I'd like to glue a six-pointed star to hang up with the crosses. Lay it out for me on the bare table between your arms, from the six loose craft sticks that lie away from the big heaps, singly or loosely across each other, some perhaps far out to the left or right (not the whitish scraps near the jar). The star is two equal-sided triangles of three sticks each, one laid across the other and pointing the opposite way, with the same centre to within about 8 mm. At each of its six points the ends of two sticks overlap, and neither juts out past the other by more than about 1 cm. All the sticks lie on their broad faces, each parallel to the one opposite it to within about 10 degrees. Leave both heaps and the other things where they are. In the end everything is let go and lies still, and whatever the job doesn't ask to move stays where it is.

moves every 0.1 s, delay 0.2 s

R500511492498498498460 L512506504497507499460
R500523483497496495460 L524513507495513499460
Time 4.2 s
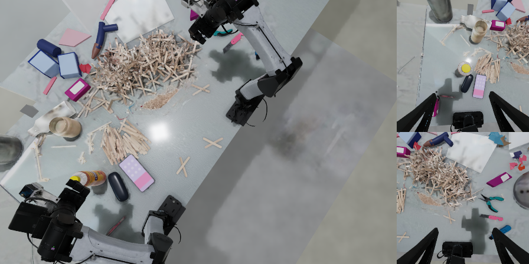C582 R503701373463590523558502582095 L399697230461587529557498582095

R501533476495495494468 L536518510494518498468
R501534472496495494488 L542517509494519499489
R501530475497497496494 L540514508495518500494
R500529477498497496500 L540516508495518500500
R500530478498497496500 L539518507495517499500
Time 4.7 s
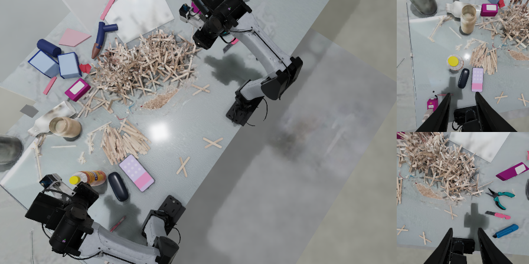C582 R503712366469594515553504585045 L410704234470590531570499571045

R500531479498497496500 L538519507495517499500
R500533480498498496500 L538518507495517499500
R500533480498498496500 L538519507495517499500
R499532481498498496500 L536518507495516498500
R499526485499498496500 L535519507495515498500
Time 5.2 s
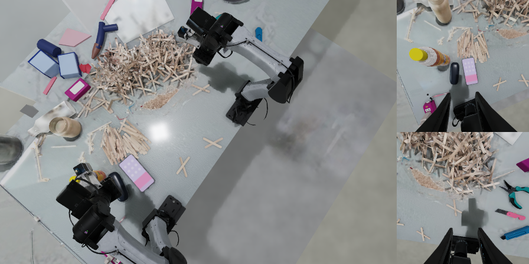C582 R504726356476597508548504588045 L426711239480592532586500551045

R499521489500499497500 L535520507495515498500
R499517492500500498500 L535520507496514498500
R500517492500500497500 L534520507497513499500
R501518491500499497500 L532519509497512499500
R501518491499499497500 L531519509497512499500
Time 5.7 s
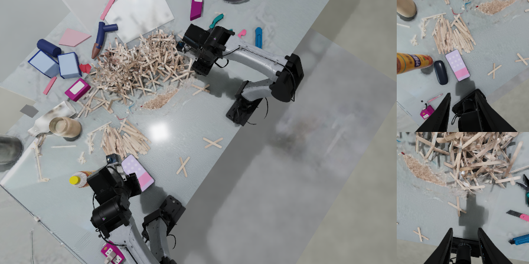C582 R503737350481598505544505589045 L442720242492595529596499527045

R502519491499499496500 L530520510497512499500
R501520492499499496500 L531522511496512500500
R501520492499499496500 L530522511496512500500
R502522493499499495500 L530523512496512500500
R502521493499499495500 L529525512496512501500
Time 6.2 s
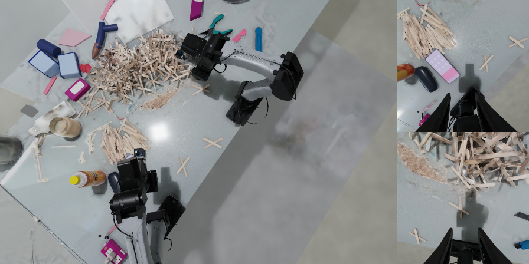C582 R503744346484599503542504591045 L457729245501597523600498504045

R501521493500499495500 L528524512496512501500
R502519494500499495500 L528526512496512502500
R502517495500499495500 L528527512496512502500
R502515496500499495500 L528527512496512502500
R503515496500498495500 L526529512496513503500
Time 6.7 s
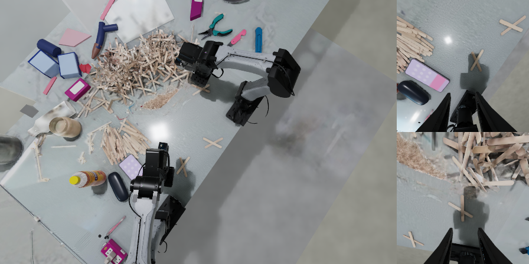C582 R503752344489599501540503591045 L470740248505599514599498483045

R504515495499498495500 L524529512497513503500
R504514496499498495500 L522528510498512503500
R504511496499499495500 L515521508499509502500
R504509497500498495500 L511517507499509502500
R505507497500498495500 L508515506499510502500
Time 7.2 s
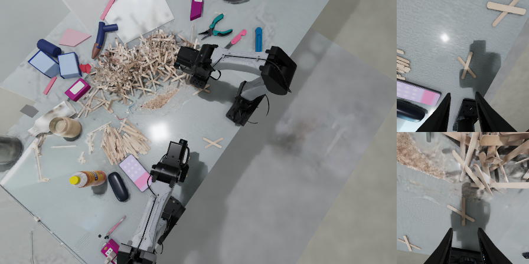C582 R502757343492600500539503592045 L481752251504600506594498465045

R506506498500499495500 L508516503498511503500
R506505498499499495500 L506515501497511503500
R506504497499499495500 L505512500497509503500
R506504497499498495500 L503510500498508503500
R506502498500499496500 L502506500499506502500
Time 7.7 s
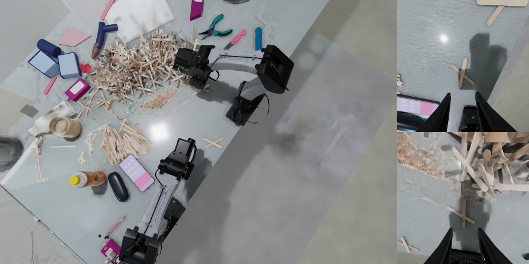C582 R502759343494600500538502592045 L485757253504600503590498456045

R505503498500498496500 L500507499497509503500
R505504498500498495500 L498509498496512503500
R505505497499497494500 L498511497494515504500
R505504498499497494500 L498506498496513503500
R505501498500498496500 L498503499498509502500
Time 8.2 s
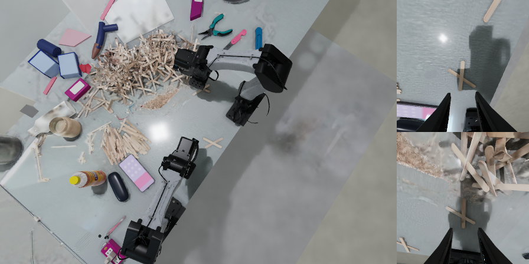C582 R502761343496600500538502593045 L486761254502600500585498448045

R504499498500498497500 L499499500499505502500
R503498499500498498500 L499499500500503501500
R503498499500498498500
R503498499500498498500
R503498499
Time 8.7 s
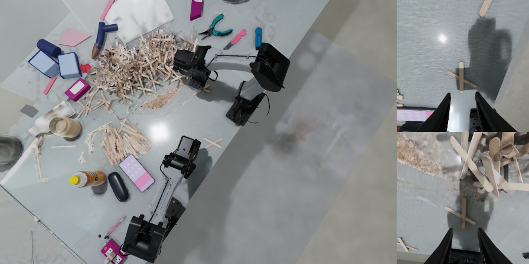C582 R503762343499600499537501593045 L486762254502600499581498441045

R502498499
hold
hold
hold
hold
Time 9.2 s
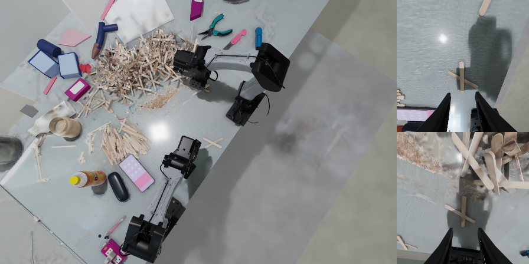C582 R504761342500600499536501593045 L486762254501600499580499440045

hold
hold
hold
hold
L494504493499500500480
L488508486499500500480
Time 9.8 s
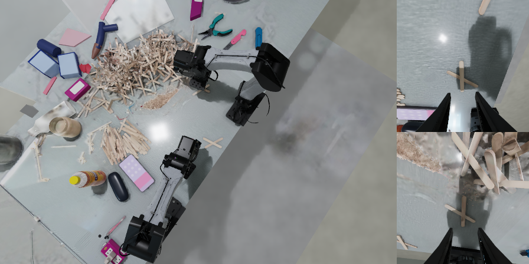C582 R504761342501600499536501593045 L486762253501600498580499440045

L483514480499500500489
L482516479
L487512487
L494513496503499499500
L497514500503499499500
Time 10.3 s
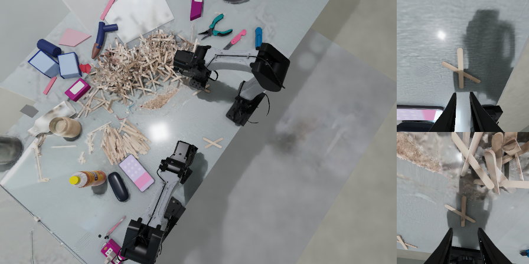C582 R504761342501600499536501593045 L481766247500600495580497440025

L498514501503499499500
L498514501
L498514501
L498512500
L497511498
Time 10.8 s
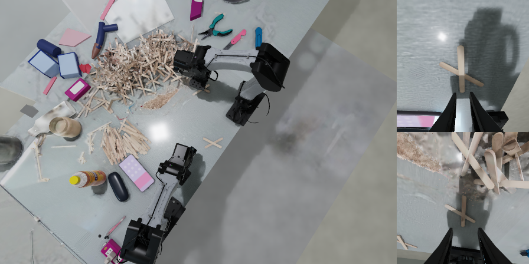C582 R504761342501600499536501593045 L481769247500600498580498439025

L497511498
L497512497
L497513497
L497510498
L497508498
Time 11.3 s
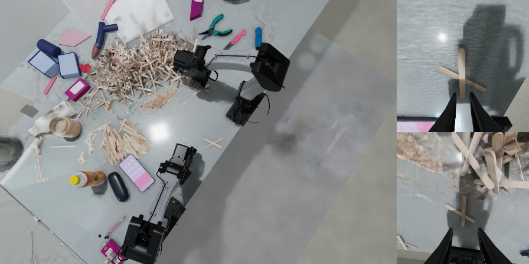C582 R504761342501600499536501593045 L481772247501600498580498439025

L497506497
L497506496
L496506496
L496506496
L497504497
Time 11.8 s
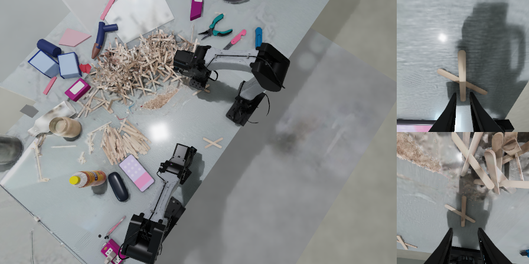C582 R504761342501600499536501593045 L481773248501600499580499439025

L498503497
L498503497
R494505501500500500480 L499501498499499501492
R488509503500501500480 L500500500499499501492
R485514504500501500489 L501499500499499500486
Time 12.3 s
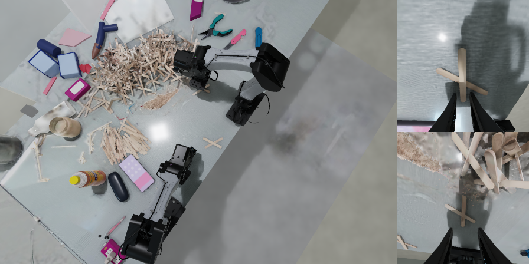C582 R504761342501600499536501593040 L481773247500600499580499440023

R483516505 L501499500499499500490
R488514504 L502493500
R492512502501502502500 L502487499
R495510501501502502500 L500479508499492499500
R499511500 L497472518500485499500
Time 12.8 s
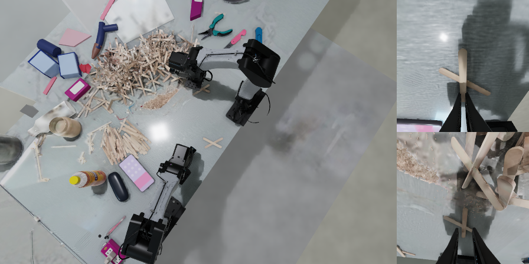C582 R499767343502600498535501594025 L480773248499600499580500440009

R503512499 L493473531501479499500
R506512499 L489479535499476499500
R507510498 L490488527497480499500
R507510498 L489494528497480499500
R507510498 L489496531498480499500
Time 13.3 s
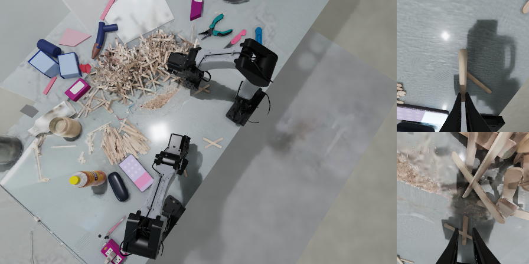C582 R497769344499600499536501593025 L477766258499600500589501455009

R508509498499502498500 L491496531499481499500
R508509498499502498500 L492500529500481499500
R508508498499502498500 L494502523500482499500
R508508498499502498500 L495503521500482499500
R508507498499502497500 L496502518500485499500
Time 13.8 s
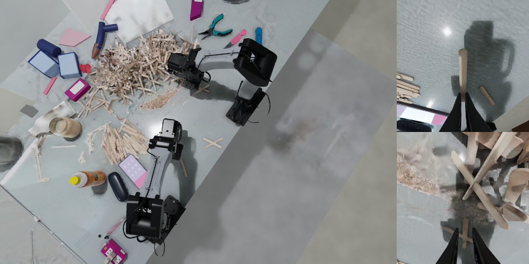C582 R497770344499600500536501593025 L472766269499600498597500476009

R508508498499502497500 L499504513501484499500
R508508498499502497500 L501505509502484499500
R508507498 L502507506502483499500
R508506498 L502506505501486499500
R508507498 L502508502500488499500
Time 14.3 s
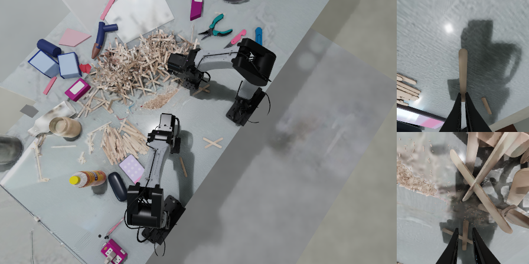C582 R497771344499600499536501593025 L471769274499600497600501493009

R509508498 L502510500500490499500
R509509498 L501509500500492499500
R508508498 L501508500500494499500
R505507499 L502506501500495499500
R504505499 L502505500500496499500
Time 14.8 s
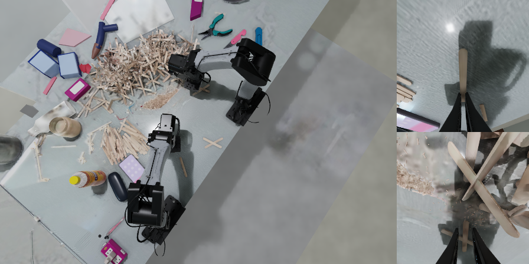C582 R497772344500600499536501593025 L471771274499600498600501504009

R505505499 L502504500499497499500
R505504499 L501503499
R505503499 L501502499
R505503499
R505503499
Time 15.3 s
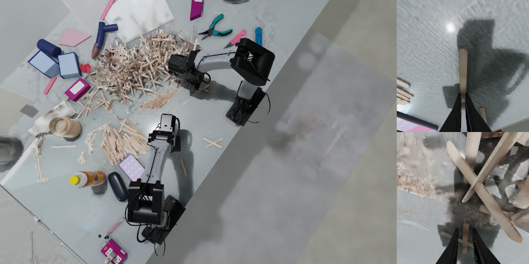C582 R497773344500600499537501593025 L471772275499600498600501505009

R504502500
R503502499
R503502499
R503502499
R503502500
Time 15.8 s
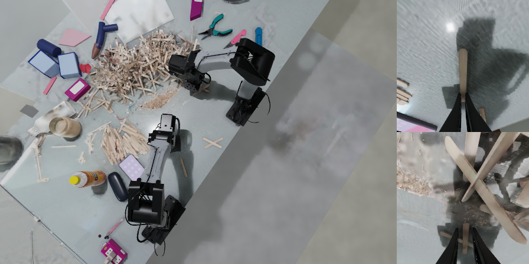C582 R498773344500600499537501593025 L471773274499600498600501507009

R502501500500500499491 L501500500500500500518
R500500500500500499491 L500500500500500500518
R500500500500500499486 L500500501500500500512
R500500499500500500490
R500494500 L500493501
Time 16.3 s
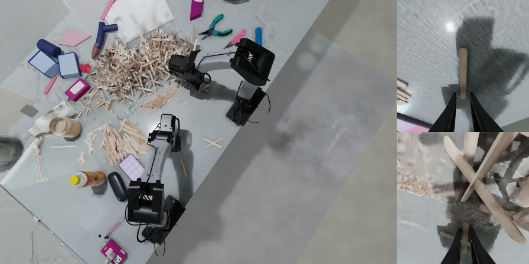C582 R498773344500600499537501593014 L471773274500600498600500507026

R500488500 L500487501
R497479493 L496477495501498500508
R493470486500501500500 L492469491502496500508
R485467477 L485464481502495500505
R482469471 L481462474502494500500
